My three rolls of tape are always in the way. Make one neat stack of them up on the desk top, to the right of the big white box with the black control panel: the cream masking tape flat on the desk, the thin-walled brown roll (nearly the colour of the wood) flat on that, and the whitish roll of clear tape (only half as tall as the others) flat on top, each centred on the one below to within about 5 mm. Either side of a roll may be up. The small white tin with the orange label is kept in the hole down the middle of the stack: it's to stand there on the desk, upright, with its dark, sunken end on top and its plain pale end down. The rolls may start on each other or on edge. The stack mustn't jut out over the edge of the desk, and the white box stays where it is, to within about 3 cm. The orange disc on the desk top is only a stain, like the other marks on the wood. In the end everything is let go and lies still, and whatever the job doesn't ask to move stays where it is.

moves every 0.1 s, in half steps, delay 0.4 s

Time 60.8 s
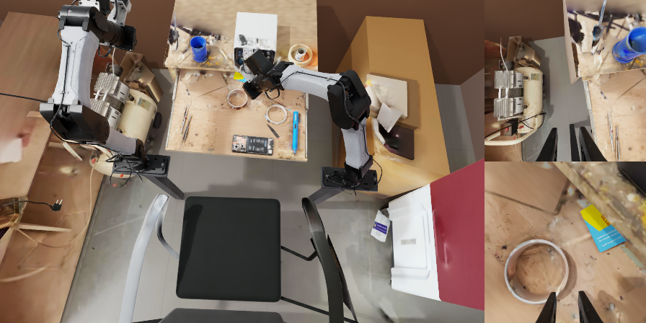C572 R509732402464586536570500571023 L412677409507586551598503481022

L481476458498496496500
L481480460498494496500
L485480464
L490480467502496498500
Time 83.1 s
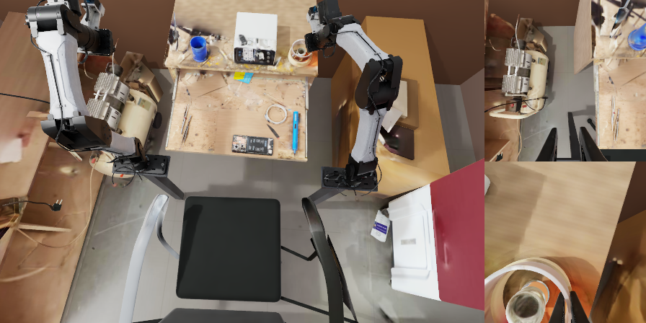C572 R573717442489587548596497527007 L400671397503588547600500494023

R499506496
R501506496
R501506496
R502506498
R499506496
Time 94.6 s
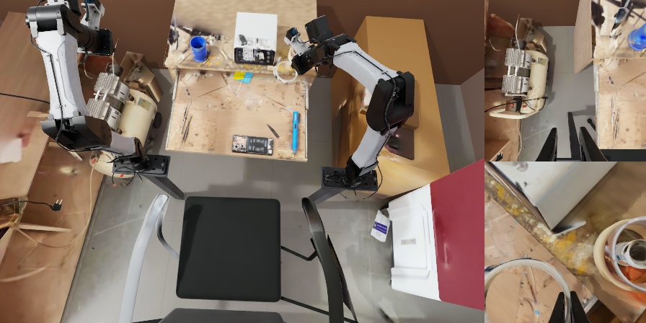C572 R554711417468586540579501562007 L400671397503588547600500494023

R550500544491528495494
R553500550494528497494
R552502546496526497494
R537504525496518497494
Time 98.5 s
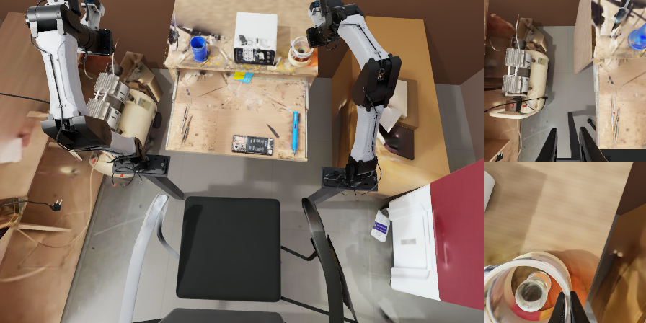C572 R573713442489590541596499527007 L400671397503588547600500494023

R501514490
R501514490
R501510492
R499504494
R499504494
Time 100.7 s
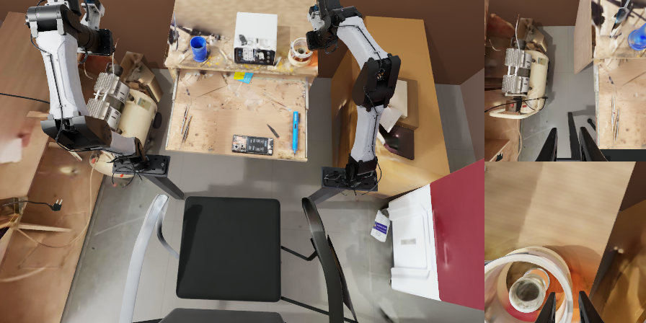C572 R574716440490592539596499527024 L400671397503588547600500494023

R498428502517500504500
R498420500517500504500
R500416498517500504500
R501420496517500504500
R504416485515500504500
R507408475515500504500
R511406462512500502500
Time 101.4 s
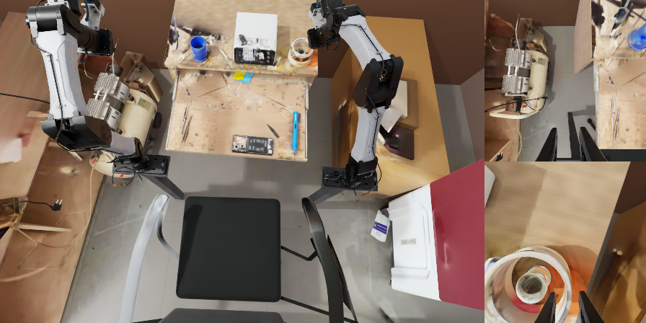C572 R574711440489590541596499527024 L400671397503588547600500494023

R512410452508500503500
R509436463506500501500
R505466475
R502488488
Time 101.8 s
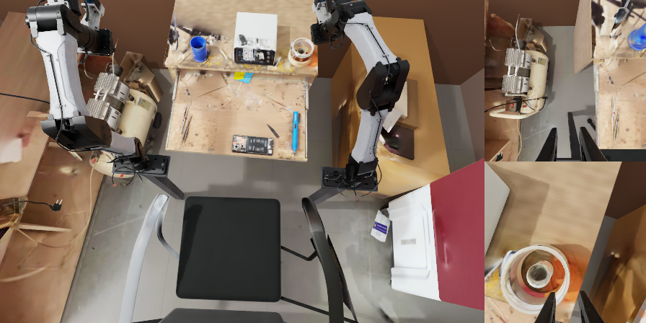C572 R574704438489589545596499527024 L400671397503588547600500494023

R503496492
R501494494
R501492496
R501490496
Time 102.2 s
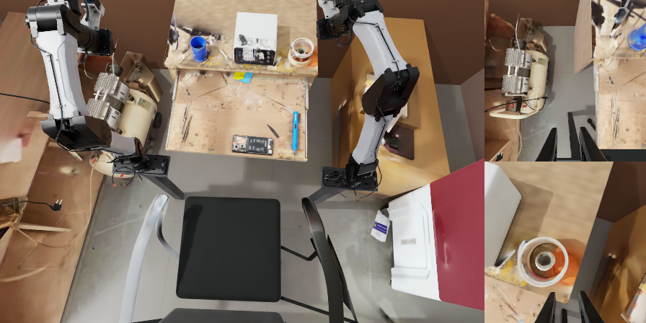C572 R575693433488586549596499527024 L400671397503588547600500494023

R502490498
R500490498
R500490502
R501496504
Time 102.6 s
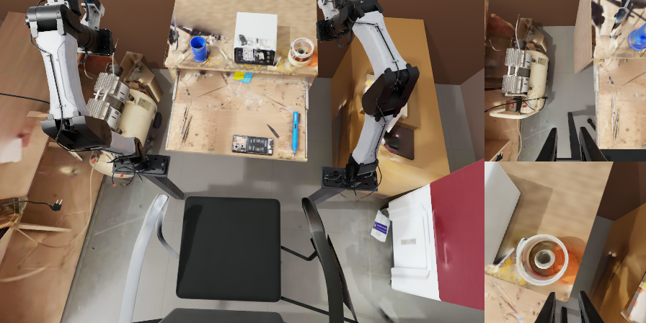C572 R576693433488587548596499527024 L400671397503588547600500494023

hold
hold
R498500502
R499500504
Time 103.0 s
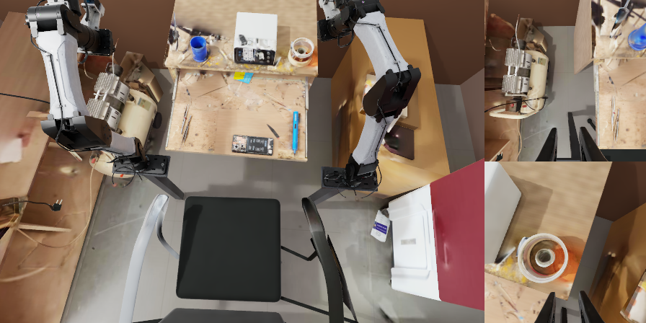C572 R576692432488587548596499526024 L400671397503588547600500494023

hold
hold
hold
hold
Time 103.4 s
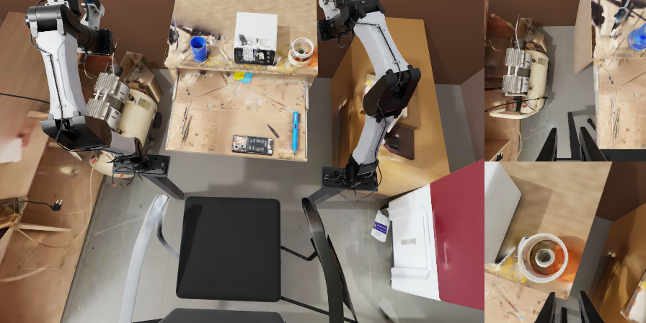C572 R576692432488587548596499526024 L400671397503588547600500494023

hold
hold
hold
hold
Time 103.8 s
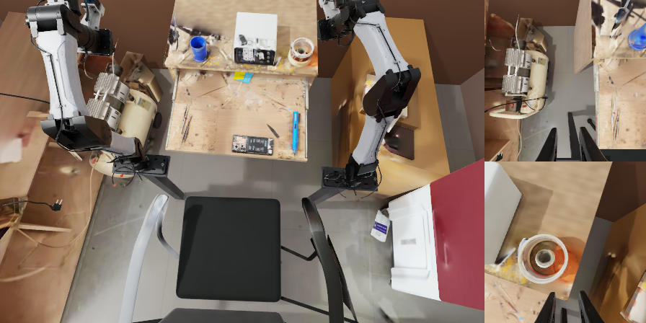C572 R576692432488586549596499526024 L400671397503588547600500494023

hold
hold
hold
hold
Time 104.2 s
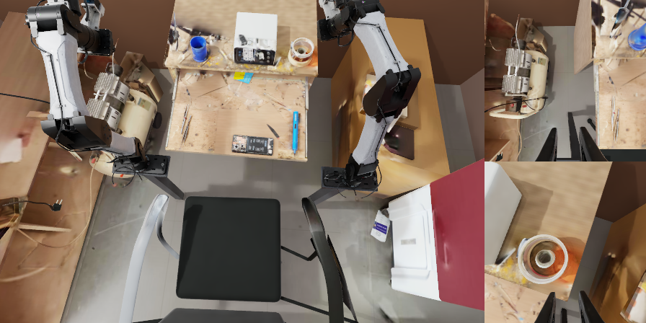C572 R576692432488586549596499526024 L400671397503588547600500494023

done
